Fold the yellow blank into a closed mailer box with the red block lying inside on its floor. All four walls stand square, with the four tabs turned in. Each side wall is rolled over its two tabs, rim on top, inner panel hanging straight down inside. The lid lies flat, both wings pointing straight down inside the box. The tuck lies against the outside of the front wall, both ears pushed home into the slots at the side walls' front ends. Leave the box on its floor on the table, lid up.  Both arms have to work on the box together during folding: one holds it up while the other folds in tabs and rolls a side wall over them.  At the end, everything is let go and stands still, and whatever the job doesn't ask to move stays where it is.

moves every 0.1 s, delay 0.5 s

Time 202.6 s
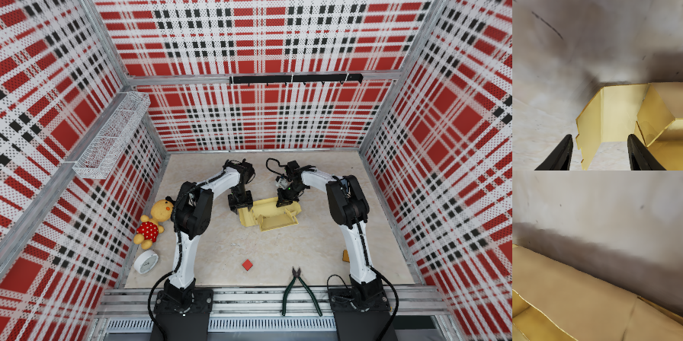C551 R521722376447584488581554524000 L482715365508599487598495520052

R505510496499500494500 L494505495499500503500
R505510496499500494500 L495505495498500503500
R505510496499500494500 L496504496
R505510496499500494500 L498502498
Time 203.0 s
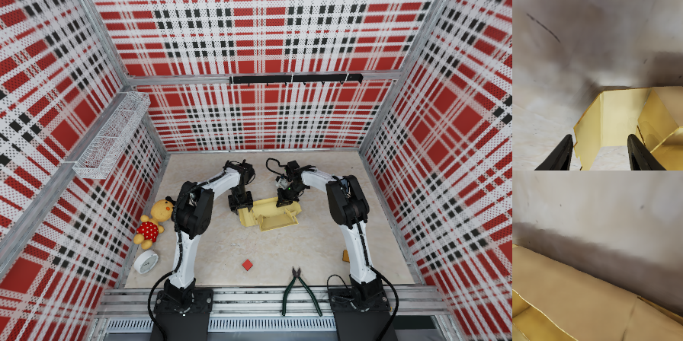C551 R521722376447584488581554524000 L482716365507599486598495520052

R505510496499500494500 L499500498
R505510496499500494500 L499500498
R505509496499500494500 L499500498
R505510496499500494500 L499500498
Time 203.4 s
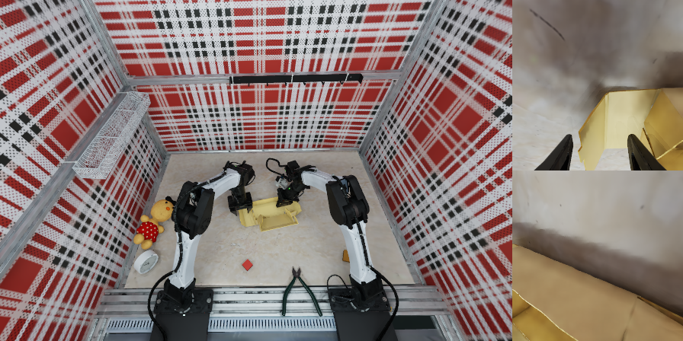C551 R521722376447584488581554524000 L481717364505599486598498520052

R505510496499500494500 L500500498
R505510496499500494500
R505510496499500494500
R505510496499500494500
R505510496499500494500
R505510496499500494500 L502499500500499500460
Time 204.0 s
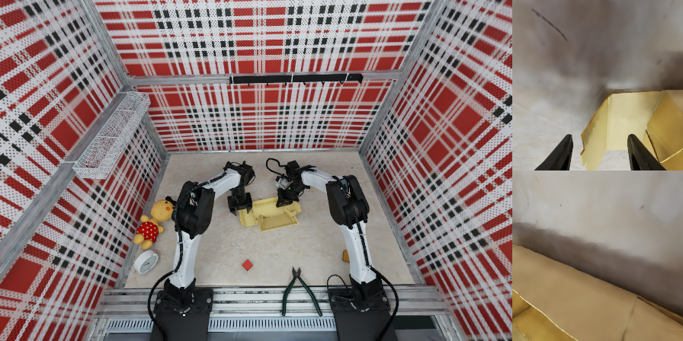C551 R521722376447584488581554524000 L480717364505599485598498520052

R505510496499500494500 L503499501500499500460
R505510496499500494500 L504498501500499500467
R505510496499500494500 L506498503501499500487
R506510496499500494500 L505497503
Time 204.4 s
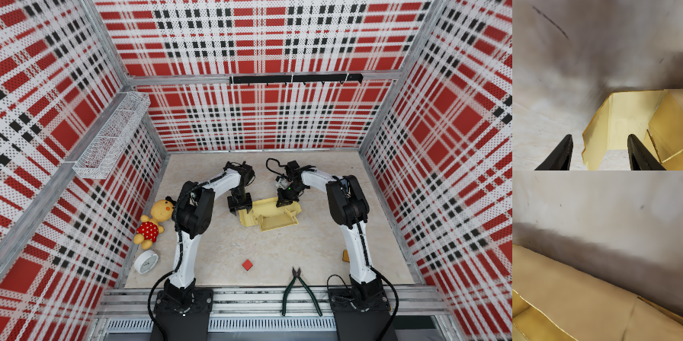C551 R521722376447584488581554524000 L480717364504599485598499520052

R506510497499500494500 L506496503
R506510497499500494500 L508489504
R506509497499500494500 L509482504
R506509497499500494500 L512477505
